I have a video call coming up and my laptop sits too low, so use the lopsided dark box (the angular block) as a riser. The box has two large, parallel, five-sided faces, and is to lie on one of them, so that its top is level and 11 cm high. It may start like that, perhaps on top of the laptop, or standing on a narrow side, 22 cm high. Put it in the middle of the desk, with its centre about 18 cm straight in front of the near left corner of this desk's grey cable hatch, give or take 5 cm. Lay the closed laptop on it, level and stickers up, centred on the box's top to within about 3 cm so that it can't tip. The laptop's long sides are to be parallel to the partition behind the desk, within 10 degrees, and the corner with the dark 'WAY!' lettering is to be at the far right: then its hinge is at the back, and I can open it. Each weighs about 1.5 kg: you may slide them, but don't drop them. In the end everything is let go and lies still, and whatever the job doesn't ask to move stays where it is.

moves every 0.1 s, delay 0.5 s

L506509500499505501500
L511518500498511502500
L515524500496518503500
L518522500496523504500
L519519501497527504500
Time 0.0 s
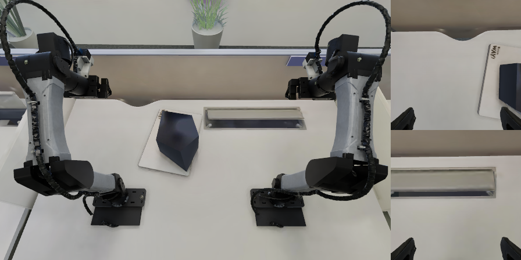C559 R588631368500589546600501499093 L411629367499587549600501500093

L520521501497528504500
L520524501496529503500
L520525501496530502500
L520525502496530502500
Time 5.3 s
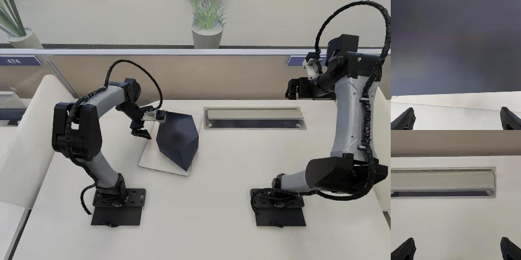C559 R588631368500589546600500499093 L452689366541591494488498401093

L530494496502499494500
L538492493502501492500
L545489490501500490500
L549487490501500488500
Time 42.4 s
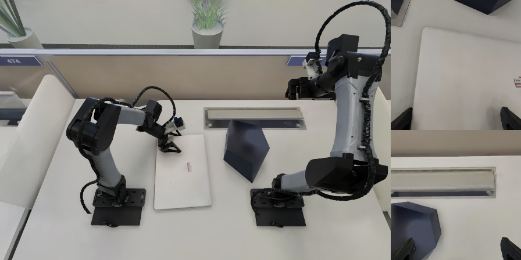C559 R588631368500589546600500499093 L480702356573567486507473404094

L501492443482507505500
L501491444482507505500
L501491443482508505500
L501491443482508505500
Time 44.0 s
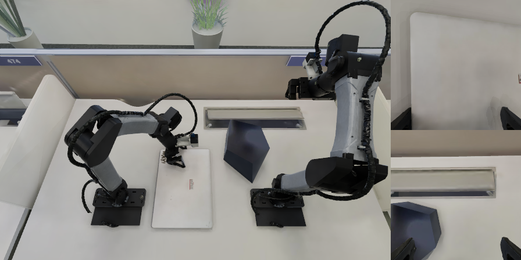C559 R588631368500589546600500499093 L486702338548584475498473404094

L496490470488502501500
L496491477491502501500
L497492482493501501500
L497492482493501501500
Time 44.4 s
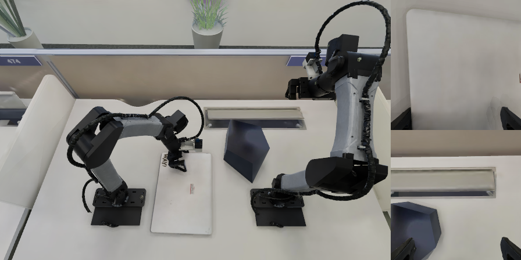C559 R588631368500589546600500499093 L488702333541587473495473404094

L497492486495501501500
L497493489496500501500
L498493492497500501500
L498494494499500500500
L498494497500499500500
L499495500501499500500
L499495500
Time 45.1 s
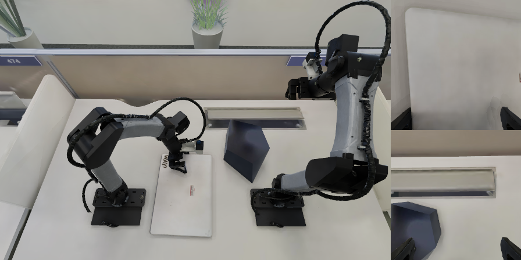C559 R588631368500589546600500499093 L488702333540587473495473404094

L499495500
L499495500
L499494500
L500494500
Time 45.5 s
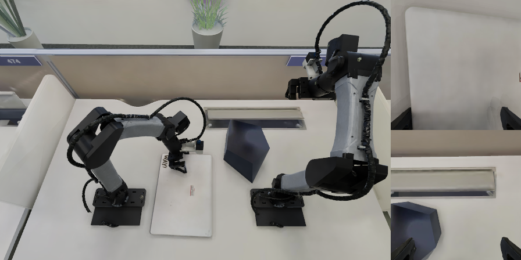C559 R588631368500589546600500499093 L488702333540588473495473404094

L500495500
L501495499
L502497499
L502498499
L502500499
L502500499
L502500499
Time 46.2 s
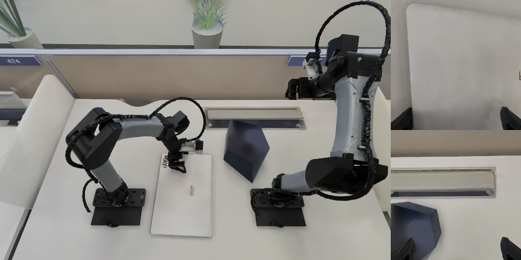C559 R588631368500589546600500499093 L487701333539588474496473404094

L502500499
L502500499
L502500499
L502500499
L502500499
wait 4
R500510497498503503500 L501501492499500500500
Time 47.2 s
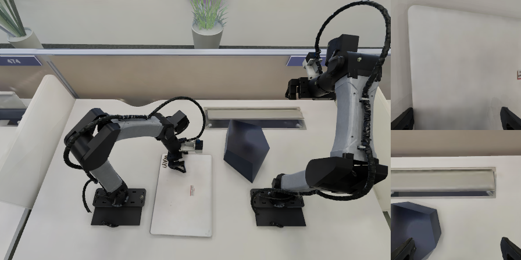C559 R588631368500589546600500499093 L487700333540588474496473404094

R499519495496507505500 L502501484497499501500
R498526493493512509500 L502499478494501500500
R498524493492516512500 L501498472490503500500
R498521494493519514495 L501496468487504499500
R498522494491520514495 L501495464486506499500
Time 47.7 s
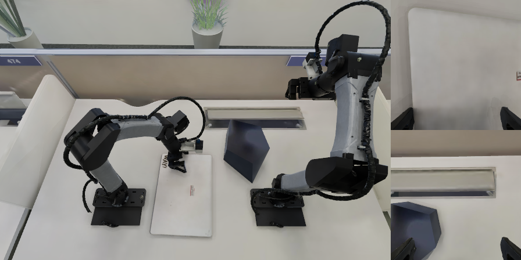C559 R588632368500589546600501499093 L487700333540588474496474404094

R496525493490520515495 L501495463486506499500
R496526493489521515500 L502495461486507500500
R496528492487521515500 L501495461486507502500
R496527493487522514500 L501495462486507503500
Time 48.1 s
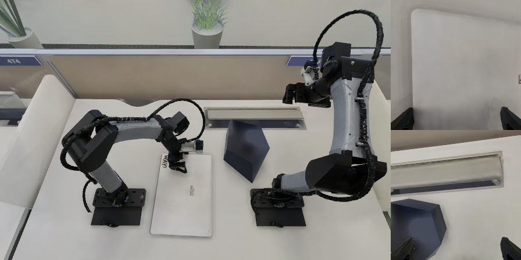C559 R588640366497593538599509486092 L488700333541588477499475403094

R496527492486522514495 L501495462486507504500
R495527491486522514495 L501495463487507505500
R496527490486522513495 L501495463487507506500
R495526490486522513500 L501495463488508507500
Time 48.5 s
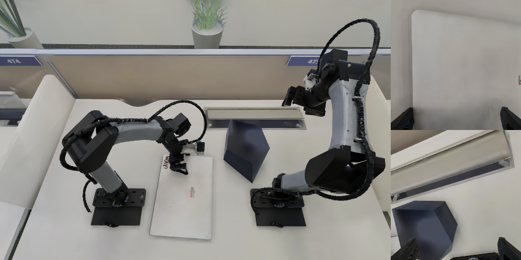C559 R588647364492595530592518466087 L490700331541588476496476403094

R495526491485522512500 L501496463488508508500
R496526491485523512500 L502496463489508509500
R496526491485523512500 L502496462490509510500
R496526490485523511500 L501496461490509511500
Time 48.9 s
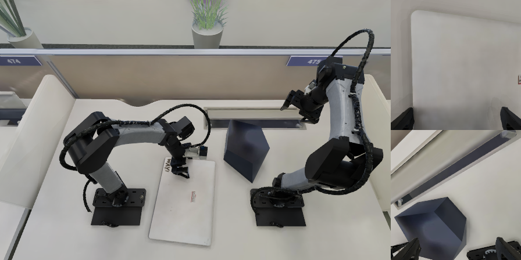C559 R588655361485597519578523442081 L492700325538588473490475404094

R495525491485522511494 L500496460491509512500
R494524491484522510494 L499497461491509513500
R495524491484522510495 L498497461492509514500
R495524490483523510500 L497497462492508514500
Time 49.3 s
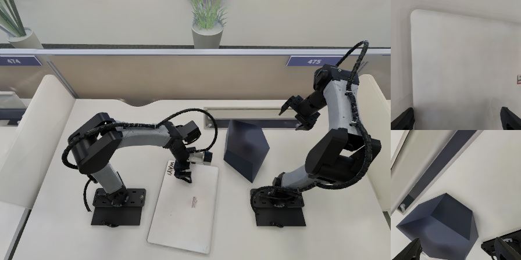C559 R588662359479597511564522426081 L495700321533589470485474405094

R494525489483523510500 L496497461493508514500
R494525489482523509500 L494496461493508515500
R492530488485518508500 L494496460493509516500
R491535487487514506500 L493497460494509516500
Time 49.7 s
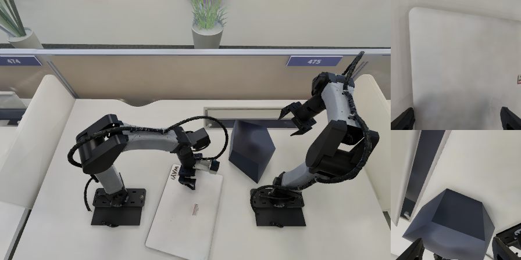C559 R587669358473596503545516412075 L500700314526591468478474406094

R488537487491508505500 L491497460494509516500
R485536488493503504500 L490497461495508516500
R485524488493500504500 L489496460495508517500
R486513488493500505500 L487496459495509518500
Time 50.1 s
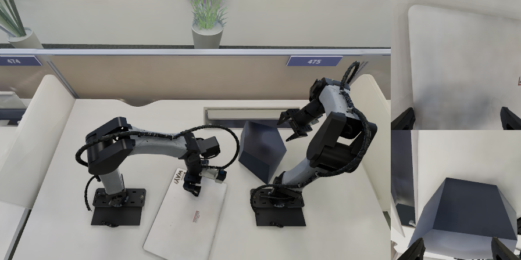C559 R587677356465594496525505403074 L503700307517593468472474408094

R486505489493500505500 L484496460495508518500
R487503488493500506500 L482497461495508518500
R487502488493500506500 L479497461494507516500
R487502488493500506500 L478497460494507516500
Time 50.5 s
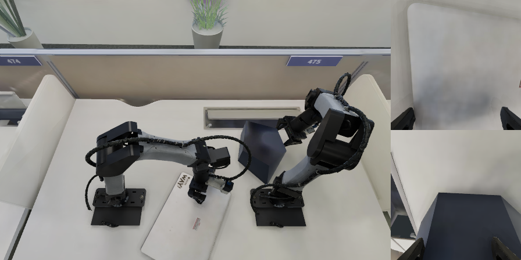C559 R587688355466594497519503402074 L507700300509595470465475410094

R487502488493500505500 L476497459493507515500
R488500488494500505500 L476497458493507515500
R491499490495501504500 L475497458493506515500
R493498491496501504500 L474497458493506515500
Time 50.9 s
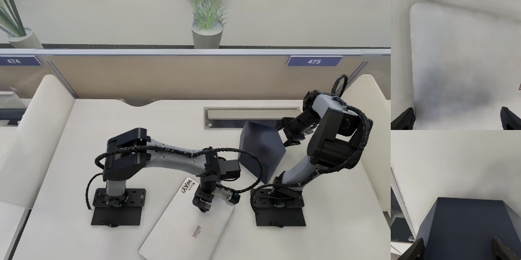C559 R587689355466594496519503402074 L511700293503596472459476412094

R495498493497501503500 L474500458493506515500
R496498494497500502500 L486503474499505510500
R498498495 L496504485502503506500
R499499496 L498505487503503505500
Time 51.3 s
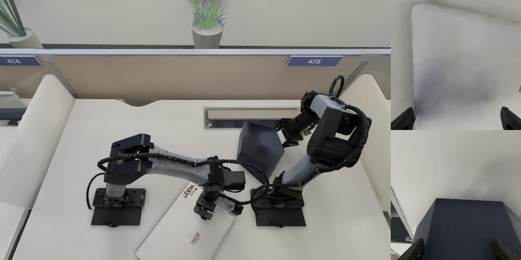C559 R585690354464593494520501402074 L510699283498596471452473416094

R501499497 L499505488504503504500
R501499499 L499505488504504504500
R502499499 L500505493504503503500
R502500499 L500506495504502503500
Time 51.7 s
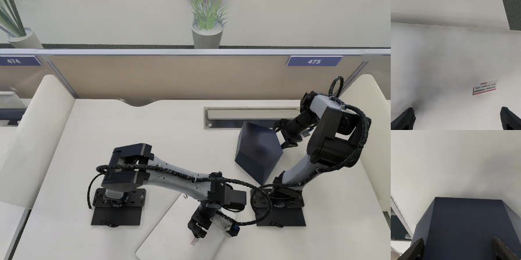C559 R583689353461592492519499402074 L505698270489593465448464422094

R502500500 L499506499505501503500
R502500500 L500506502505500503500
R502500500 L504507512508498502500
R502500500 L507509521510497501500
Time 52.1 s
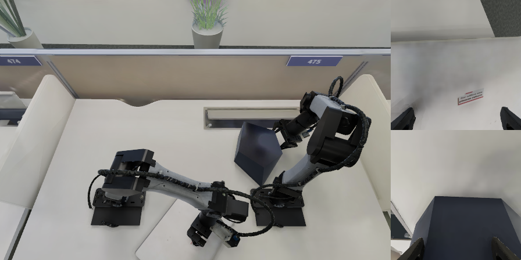C559 R583689352461592491518499402074 L505697264486593465445463425094

R502500500 L508509523511498501500
R502500500 L509510525512498501500
R502500500 L509510527512498501500
R502500500 L508510528512497501500
